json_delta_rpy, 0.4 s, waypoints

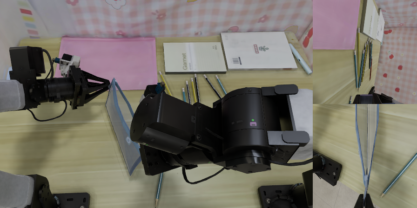R 84 63 164, 20 46 -86, 32 -87 -39, 4. L 297 179 101, 34 -86 -38, 15 -34 93, 16. Camera -52 59 596, 50 -3 -87, -4 -100 1

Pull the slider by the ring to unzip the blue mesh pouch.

{"right": {"position": {"x": -1.0, "y": -2.5, "z": -2.2}, "rotation": {"roll": -0.7, "pitch": 1.0, "yaw": 0.6}, "grip": 0.24}, "left": {"position": {"x": -0.3, "y": 0.3, "z": -1.1}, "rotation": {"roll": 0.1, "pitch": 0.2, "yaw": 0.0}, "grip": 0.00}}
